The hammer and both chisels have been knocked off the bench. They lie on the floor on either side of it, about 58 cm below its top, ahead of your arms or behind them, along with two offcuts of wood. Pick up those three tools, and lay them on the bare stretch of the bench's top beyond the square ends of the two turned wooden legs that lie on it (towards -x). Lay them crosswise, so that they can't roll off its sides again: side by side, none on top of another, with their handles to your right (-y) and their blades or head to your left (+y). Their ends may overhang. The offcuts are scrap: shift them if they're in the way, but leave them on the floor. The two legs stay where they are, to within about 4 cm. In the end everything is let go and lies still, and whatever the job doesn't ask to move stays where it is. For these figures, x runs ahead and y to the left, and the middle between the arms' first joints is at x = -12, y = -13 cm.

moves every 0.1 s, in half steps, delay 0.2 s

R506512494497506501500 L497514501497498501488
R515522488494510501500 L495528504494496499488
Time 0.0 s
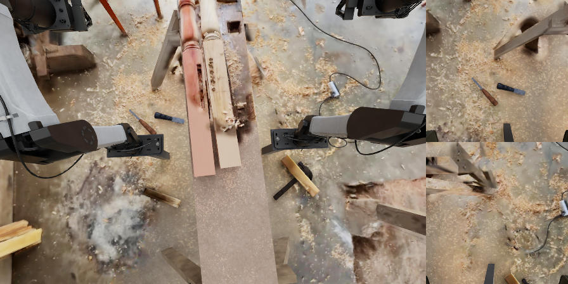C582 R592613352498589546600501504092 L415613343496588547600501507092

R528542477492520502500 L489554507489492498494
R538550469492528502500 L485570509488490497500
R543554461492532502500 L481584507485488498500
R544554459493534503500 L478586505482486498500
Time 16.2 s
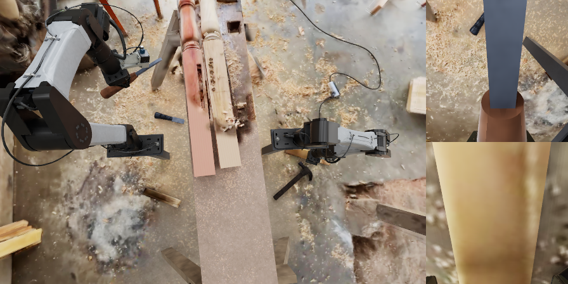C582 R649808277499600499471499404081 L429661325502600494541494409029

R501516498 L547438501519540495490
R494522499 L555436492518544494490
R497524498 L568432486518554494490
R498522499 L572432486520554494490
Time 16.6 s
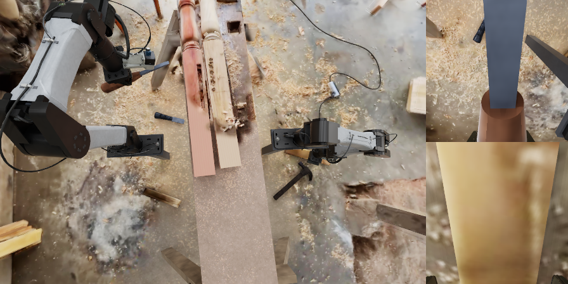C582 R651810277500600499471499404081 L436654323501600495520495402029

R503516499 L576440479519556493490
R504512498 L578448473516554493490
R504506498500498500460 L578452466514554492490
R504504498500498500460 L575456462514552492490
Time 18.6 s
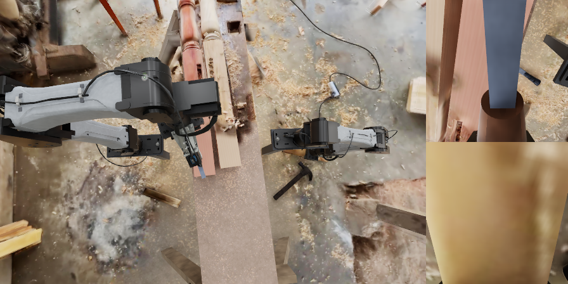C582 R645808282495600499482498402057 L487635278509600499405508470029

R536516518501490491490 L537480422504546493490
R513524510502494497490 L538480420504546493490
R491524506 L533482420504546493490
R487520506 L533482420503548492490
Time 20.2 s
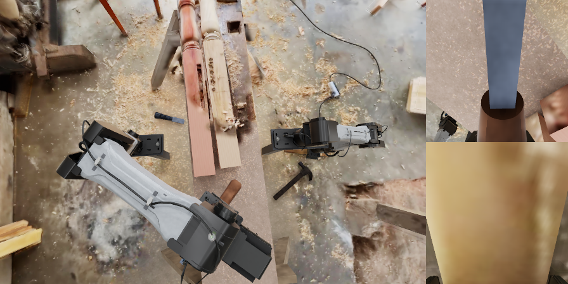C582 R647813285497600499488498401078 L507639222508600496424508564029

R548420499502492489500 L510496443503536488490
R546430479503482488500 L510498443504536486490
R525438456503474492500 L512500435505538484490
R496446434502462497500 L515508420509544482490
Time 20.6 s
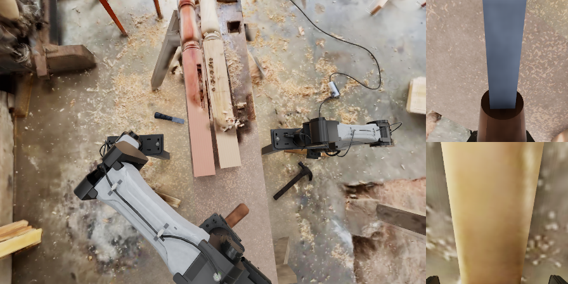C582 R648802284498600499493499400078 L509642212509600497438508578029

R490454428502454497500 L512516413511548483490
R497462425501446494500 L512522416513546482490
R501466423501442494500 L513522421514544481490
R505472420501440491500 L513528430513540480490
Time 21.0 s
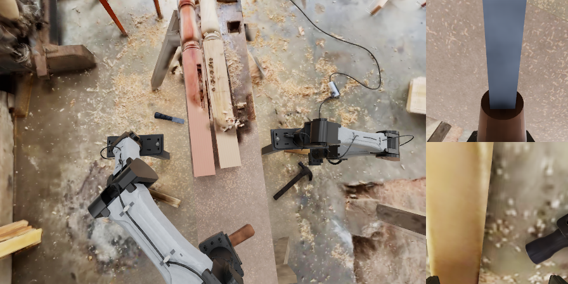C582 R641797272495600500507500400078 L511648198513599499457507590029

R501474418501440491500 L508534437513536480490
R497476418500440493500 L507536450509530482490
R497478421498442492500 L507536462508522484490
R508480441498452492500 L503524480507514488490
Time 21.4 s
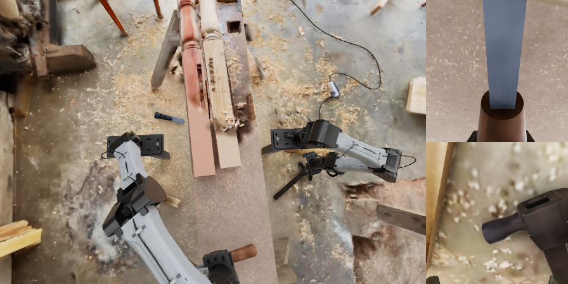C582 R637796259496600501530502405078 L513656187519598502475503597029

R511480448498458492500 L498524492507510493490
R512480451498462492500 L497522493504508493490
R512480451498466492500 L494520494504506493490
R514480455497472493500 L493506496504506493490
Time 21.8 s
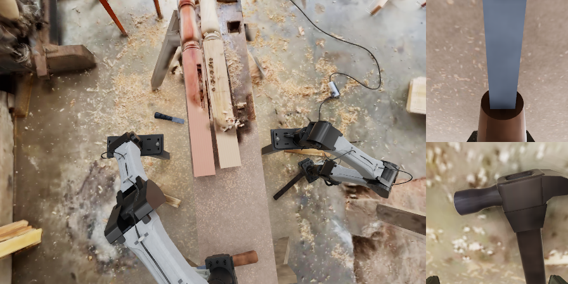C582 R633796252496600500546502411078 L514662185522598502480502598029

R520480460497476493500 L495496492501504491490
R523480463496480491500 L495494492498504492490
R522480464496484491500 L494494494500504493490
R523480463495486492500 L494488494500504493490
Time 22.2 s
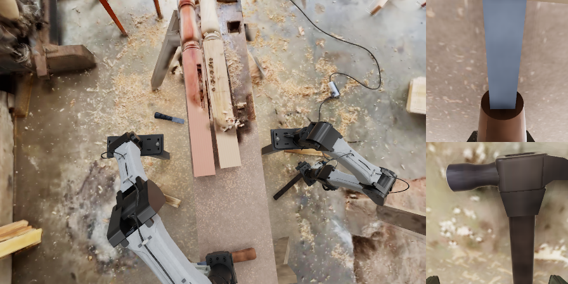C582 R630796248496600500558503418078 L514668185521598504480500598029

R524480468497488493500 L496482491498504492490
R527480467495490492500 L497486493498504492490
R529480469496492491500 L495490492498504492490
R531480470496494491500 L494488494498504492490
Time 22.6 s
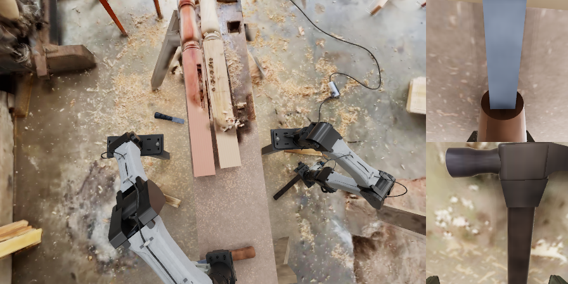C582 R629796246496600501562503421078 L514670186521598505481499598029

R533480473496496491500 L493484496499504494490
R534480476496496491500 L492484495
R535480477496498491500 L492484495
R535480477496498491500 L492484495
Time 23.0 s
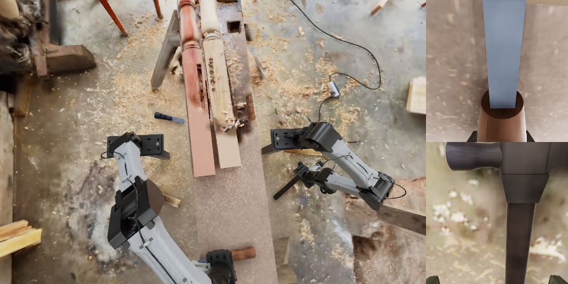C582 R629796245496600501564503423078 L514670186523597505481500598029

R535480477496500491500 L492484495
R535480477496500491500 L492484495
R535480477496500491500 L492484495
R535480477496500491500 L492486495
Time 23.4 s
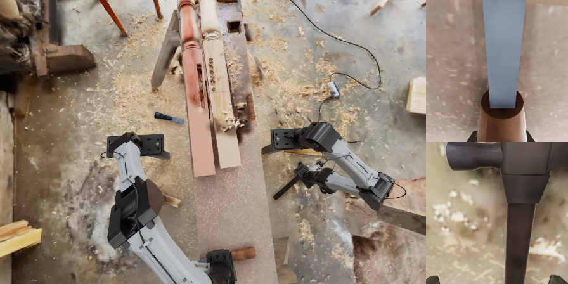C582 R629796245496600501564503423078 L514670185523597505481500598029

R535480477496500491500 L493486496
R529482480497500493500 L496486495
R514490492 L499486497
R501498503 L500486496
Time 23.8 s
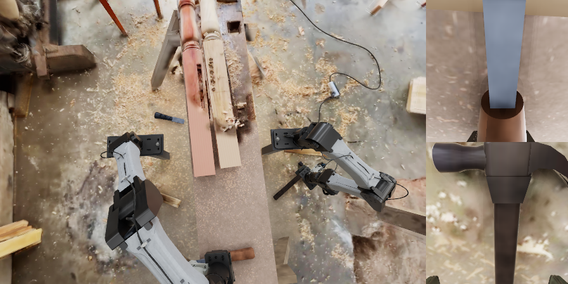C582 R632794242498600499564500423078 L513670185524597506482499598029

R495502508 L500486496
R495502508 L500486496
R495502508 L500486496
R495502508 L500486496
R495502508 L500486496
R495502508 L499486497
R495502508 L501486498
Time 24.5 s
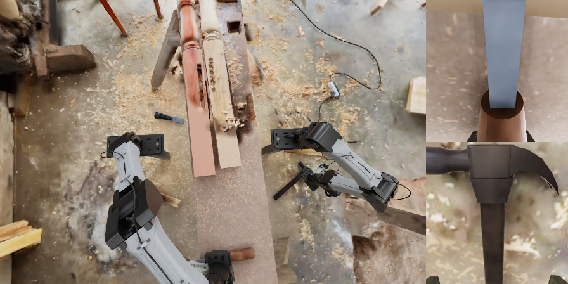C582 R634794241499600498564499423078 L513670185524597505483499598029

R496502507 L503486499
R497502505 L503488499
R497502505 L503488499
R498502503 L503488499
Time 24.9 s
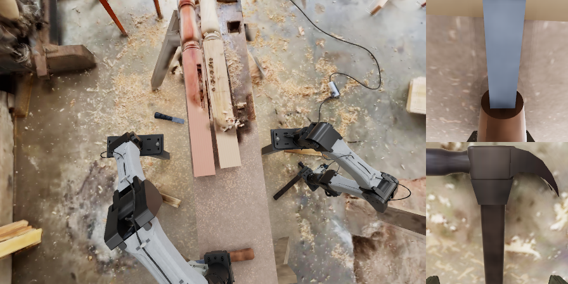C582 R634794241500600498564499423078 L513670185524597505483499599029

R496502502 L503488499
R493514503500500500494 L503488499497498498526
R491526504500500500494 L503488499497498498526
R487548506 L503492499497498498521
R482568510 L502504501
R474574515504498505500 L502514501
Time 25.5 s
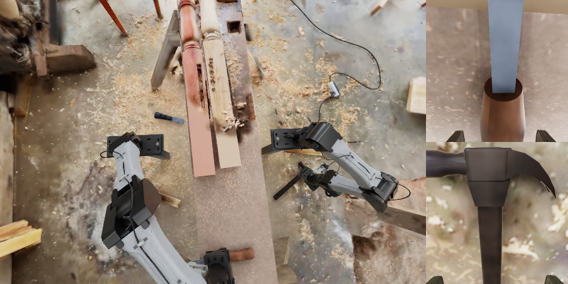C582 R635795240501600497564497423072 L513666185526597503483502599054

R474570515504498505500 L500520504
R478562512 L500502504
R482556510 L500482504
R481546512 L502452508500494504500
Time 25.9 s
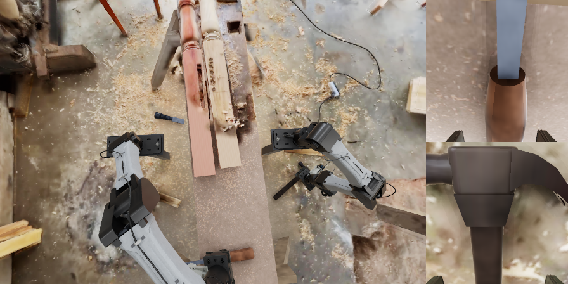C582 R634806240501600497564497423072 L513666184526596502483502598054

R480540513 L506436509497490505500
R480530513 L507460507497488505500
R480526513 L507484523494476510500
R479524515 L500506545495464520500
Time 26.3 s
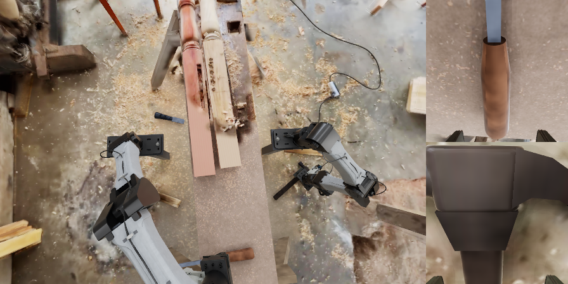C582 R635811240501600497564497424072 L512650186528596500482505598054

R479522515502500504460 L497504569491452525500
R478520517504500505460 L495492580488446523500
R479516515504500505460 L489486583486442522500
R484514511502500501467 L485490578486442522500
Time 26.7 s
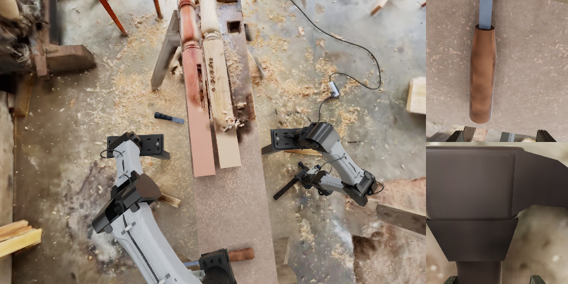C582 R634812241501600498565498424033 L511648194520598501465506594054

R488512504500500500478 L481502576488440523528
R488512504499500502479 L481510576488438523528
R488512504499500502479 L480510577491438523514
R488512504 L481506576490438520500
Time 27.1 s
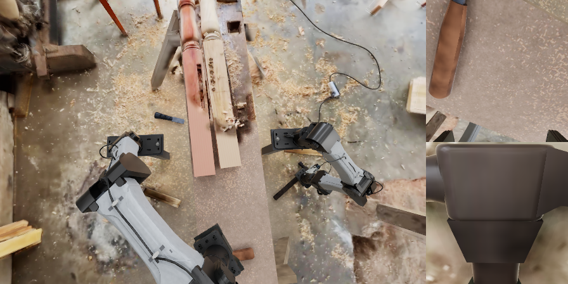C582 R633812242500600500564500424022 L508643207513599500441508580081

R488512504 L484504575492436516500
R488512504 L484506575492436516500
R488498504 L484508575493436515500
R488482504 L483510577496436514500
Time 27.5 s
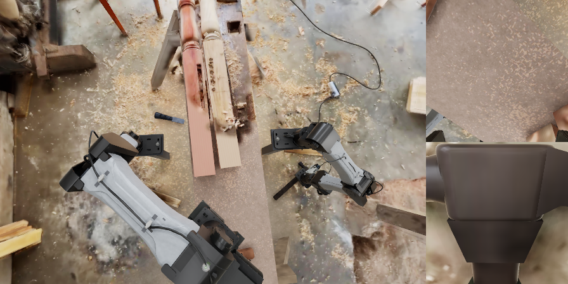C582 R633812242500600500564500424022 L505640220509600498420508560082

R491454504 L485510570497440512500
R496426502 L488512565497444512500
R515418488 L490516555497452512500
R539412482493494493490 L488518549498456511500
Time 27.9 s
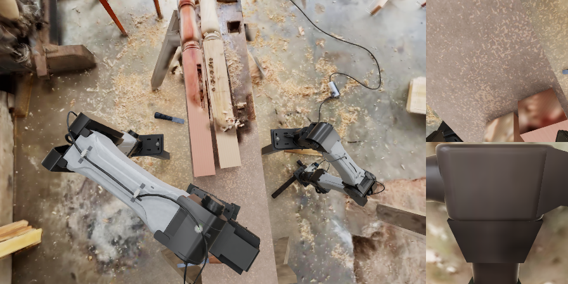C582 R627808247496600503564505424022 L502638232508600498407508535082

R547408485491490492490 L488518546498458511500
R541406502493486496490 L488516549498458511500
R527428510496488500490 L493516538498464511500
R517434522497486501490 L490518539498466511500
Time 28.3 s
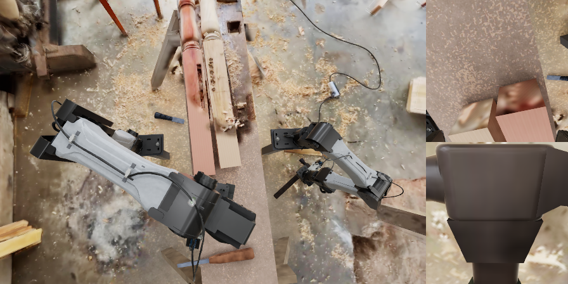C582 R631794246498600501567502426022 L499637240508600499402508517082

R512430531498486503490 L488520542498464511500
R513418539498482503490 L486518550498460511500
R520432524496486500490 L490516539498466511500
R524434522494486499490 L488516538498466511500
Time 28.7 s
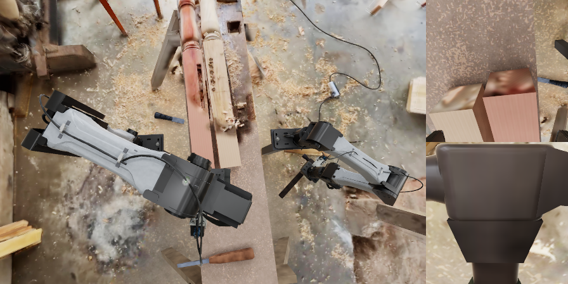C582 R631786252495600502573505432022 L498637246507600499400507504082

R520432529496484500490 L485520540497464512500
R515422540496482502490 L482520548497460512500
R513436532497486501490 L486518538498468511500
R512438533496486500490 L485518535498468511500
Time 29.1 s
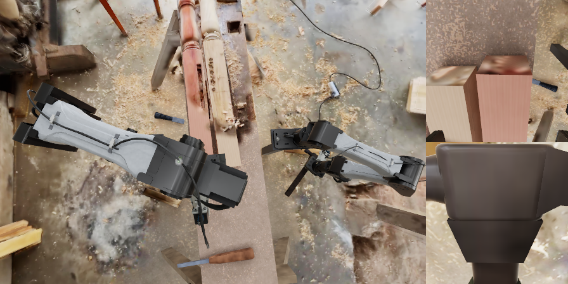C582 R632776259494600502580506440022 L496636252508600500401508488082

R507434537496484502490 L483520539497466512500
R505424548496480502490 L482520545497460512500
R507438537497486501490 L485518535498466511500
R508438536496486500490 L483520534497466512500
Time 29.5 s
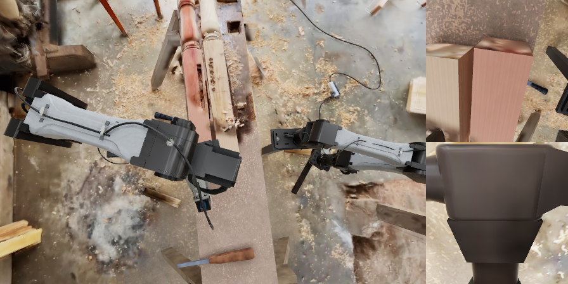C582 R633766266492600501586507449022 L494636259509600500404508474082

R505436541497486501490 L483520539497464512500
R500426549497482501490 L479522546497462512500
R502440539497486501490 L483520534495468511500
R504440540498486499490 L482520533495468511500
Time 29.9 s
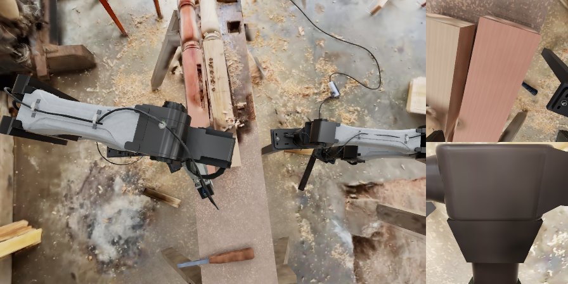C582 R633755274491600500591509460022 L491636266509600501410508457082

R500438545498484499490 L482520536495466511500
R498428553498480499490 L479522541495462511500
R501442543498486496490 L483520532495468511500
R501442543498486496490 L484520530495468511500
